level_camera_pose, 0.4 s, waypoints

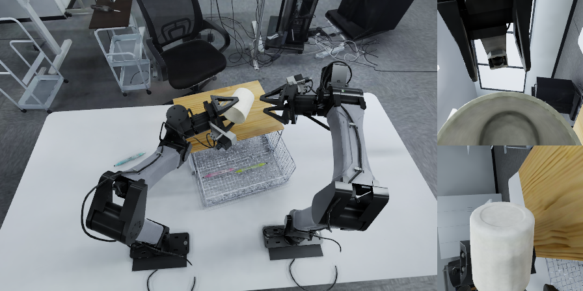R 136 518 459, -88 33 34, 33 94 -8, 53. L 45 539 457, 92 -11 36, 12 99 -1, 74. Camera 854, -1 85 52, 100 1 0
R534630365412533534533594492053 L511635364592489536512599499074

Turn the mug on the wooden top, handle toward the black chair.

R548647362449575542543565437000 L508641371580510559532576443056
